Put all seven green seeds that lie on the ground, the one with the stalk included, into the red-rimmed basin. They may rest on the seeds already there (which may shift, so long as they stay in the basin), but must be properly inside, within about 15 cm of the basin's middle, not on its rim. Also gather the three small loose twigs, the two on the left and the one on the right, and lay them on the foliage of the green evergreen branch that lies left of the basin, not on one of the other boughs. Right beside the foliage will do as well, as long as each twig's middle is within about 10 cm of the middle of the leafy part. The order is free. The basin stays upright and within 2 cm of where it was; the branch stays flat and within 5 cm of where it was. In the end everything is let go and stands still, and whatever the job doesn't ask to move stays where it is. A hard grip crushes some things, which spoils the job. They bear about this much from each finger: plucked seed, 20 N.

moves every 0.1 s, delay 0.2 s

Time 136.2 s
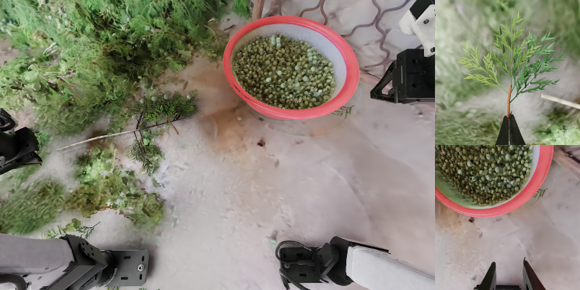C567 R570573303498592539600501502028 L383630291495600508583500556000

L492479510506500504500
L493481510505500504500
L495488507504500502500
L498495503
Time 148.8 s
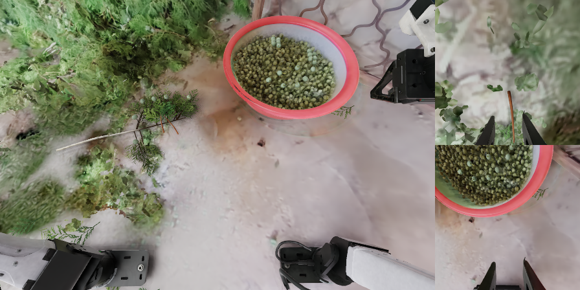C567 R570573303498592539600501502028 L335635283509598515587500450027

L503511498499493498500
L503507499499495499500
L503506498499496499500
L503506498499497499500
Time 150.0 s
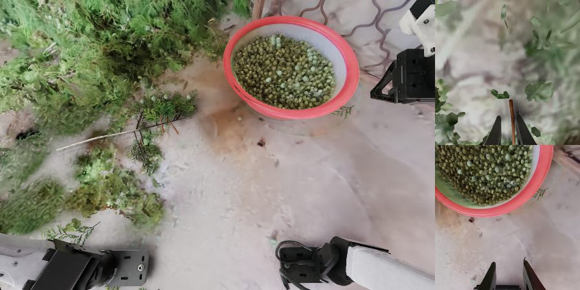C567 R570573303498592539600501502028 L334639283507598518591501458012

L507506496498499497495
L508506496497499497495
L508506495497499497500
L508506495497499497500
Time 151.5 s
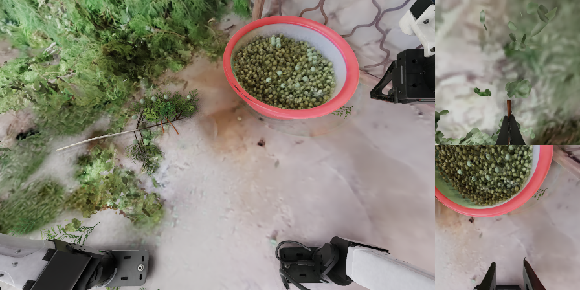C567 R570573303498592539600501502028 L339636281515598514591493459000

L487479504502500507500
L490482503501500506500
L494486502501500504500
L496487501501500504500
L497490501
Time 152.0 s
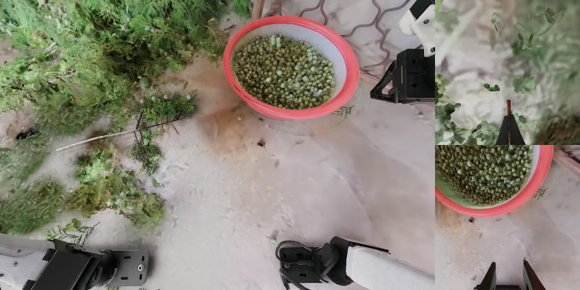C567 R570573303498592539600501502028 L337634282511598515591496459000

L499495501
hold
L501503500
L501503500
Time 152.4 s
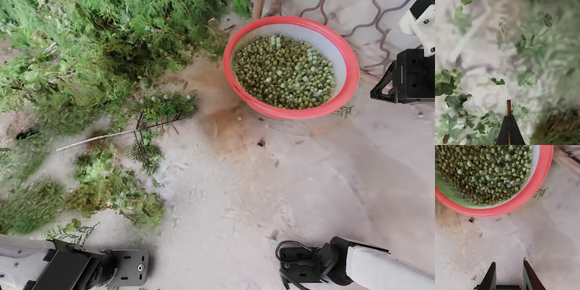C567 R570573303498592539600501502028 L336631282509598516591499459000

L502503500
L502503500
L502503499
L502503499
L502503499
L502503499
L502503499
L502503499
L502503500
L502503500
L501502500
hold
L502489501
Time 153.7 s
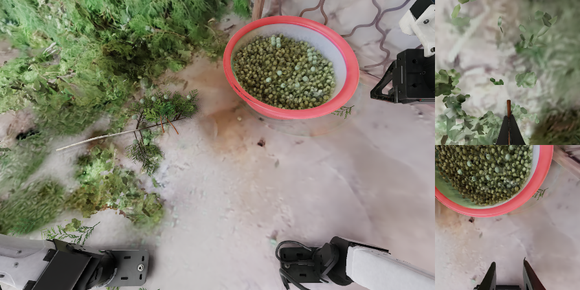C567 R570573303498592539600501502028 L336631282509598516591498459000

L505477502
L517461508500502501500
L523445516502503504500
L528444523503505506500
L533455523502505505500
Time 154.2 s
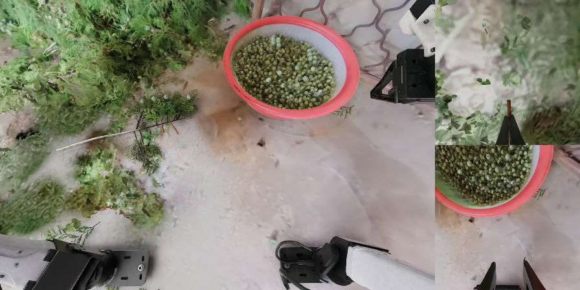C567 R570573303498592539600501502028 L343622283512598514590496457000

L537472518501504501500
L527488510
L527490510
L532488512500501499500
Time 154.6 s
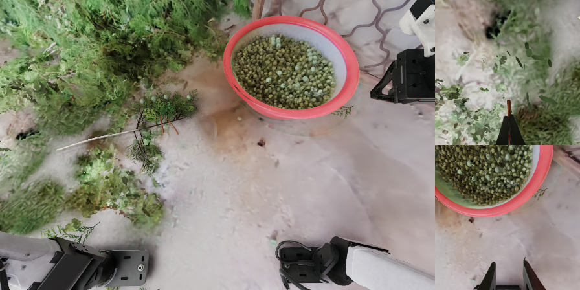C567 R570573303498592539600501502028 L352613289509598515588499453000

L539484517500503500500
L528485514
L527487512501502501500
L532491512
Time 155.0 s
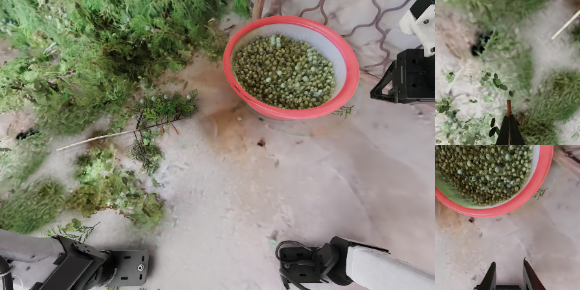C567 R570573303498592539600501502028 L363609293510598515586498450000

L539490515500502500500
L528490513
L526491513501501501500
L530493514500501500500
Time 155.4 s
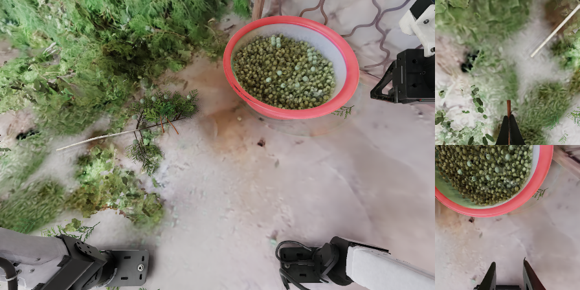C567 R570573303498592539600501502028 L373607297512598514585497447000

L537493516500502500500
L527493513
L527493512501501501500
L530495513501501501500
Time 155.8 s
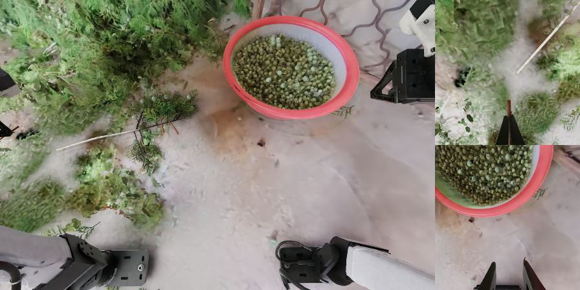C567 R570573303498592539600501502028 L383606301512598513583497444000

L539496516500503501500
L527495512
L526496512
L530497513500500501500
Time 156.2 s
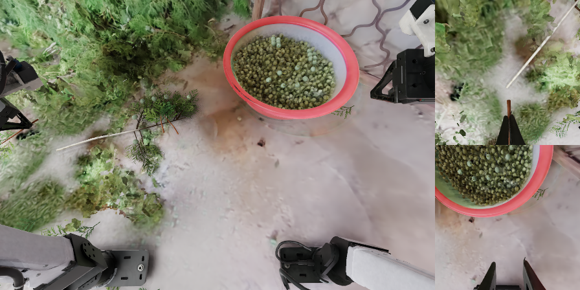C567 R570573303498592539600501502028 L395605306512598513580498441000

L538497516500502500500
L527497511
L526497511501500501500
L530498513501500501500
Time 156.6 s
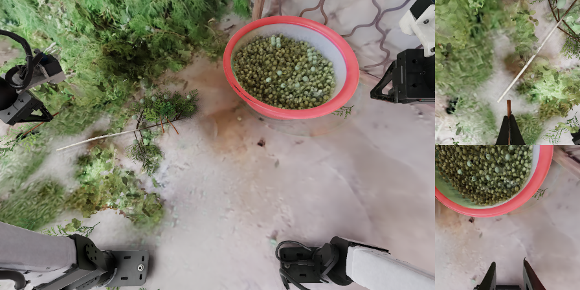C567 R570573303498592539600501502028 L404605310513598512578497438000

L539498516501502501500
L527498511
L526499510500500500500
L529500513500500500500
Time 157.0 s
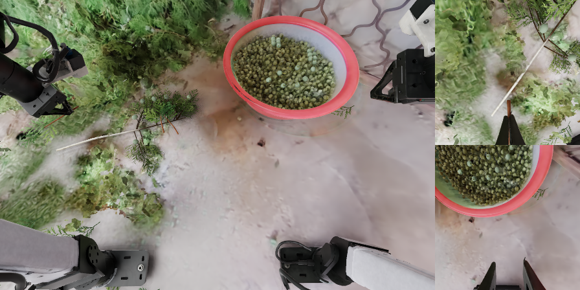C567 R570573303498592539600501502028 L415605314513598512576498435000

L537501517500502501500
L527501514
L525503515500500501500
L528505519500500501500
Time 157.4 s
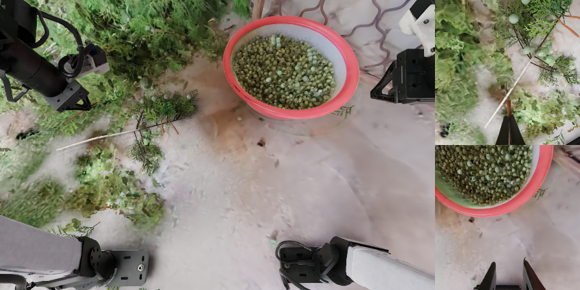C567 R570573303498592539600501502028 L426605317513598511574498433000

L536506523500502501500
L526505519
L524504520
L528504522501500501500
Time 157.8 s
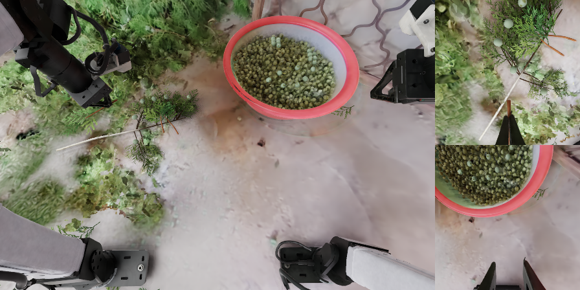C567 R570573303498592539600501502028 L436607321513599510572497431000

L536507526501502501500
L527506520
L525507520501501500500
L528508522501501501500
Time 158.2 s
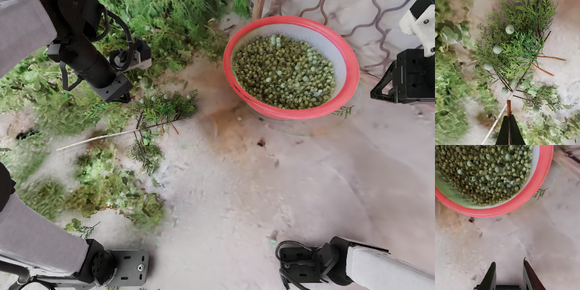C567 R570573303498592539600501502028 L446609325513599510570497429000

L537510525501502501500
L528510519
L525512519501501501500
L524513520
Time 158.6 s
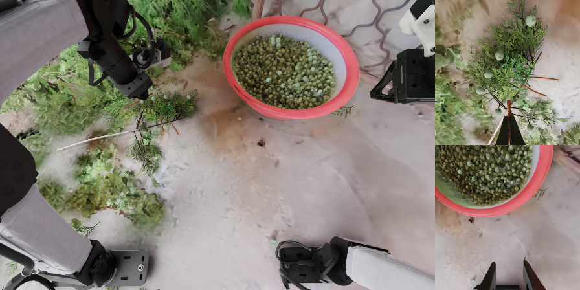C567 R570573303498592539600501502028 L455612329514599509568497426000

L526514520
L525515516500501500500
L518510515
L513510514
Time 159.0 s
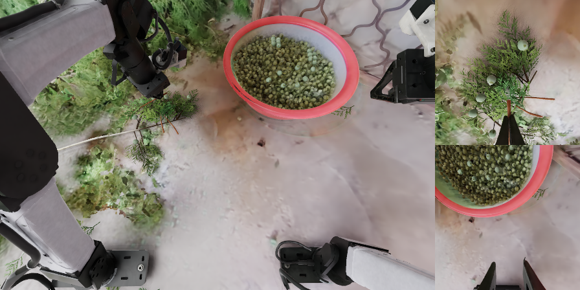C567 R570573303498592539600501502028 L463616332514599509567498426000

L510511513
L510512511
L509513509
L508513507
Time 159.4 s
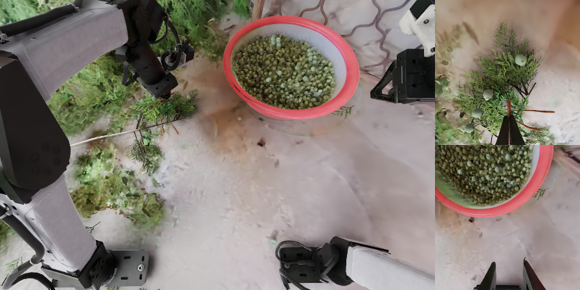C567 R570573303498592539600501502028 L465618335514598510567498426000

L508513507
L507514506
L507514505
L505512504499501502528
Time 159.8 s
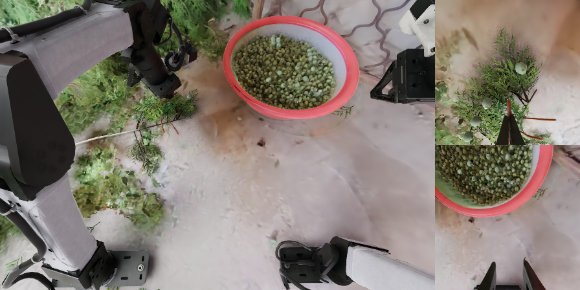C567 R570573303498592539600501502028 L467620336514598511567499426000

L504510503499501502528
L503510503499500502514
L502510503
L502509503
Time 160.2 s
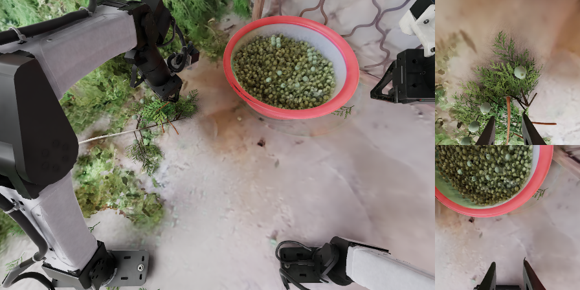C567 R570573303498592539600501502028 L468621336514598511567499426027

L502508502
L502502503
L501498504
L501497504
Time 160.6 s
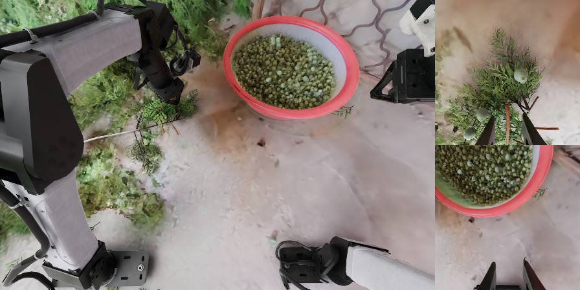C567 R570573303498592539600501502028 L468624336512599509567498426027

L501497503
L500499502
hold
hold
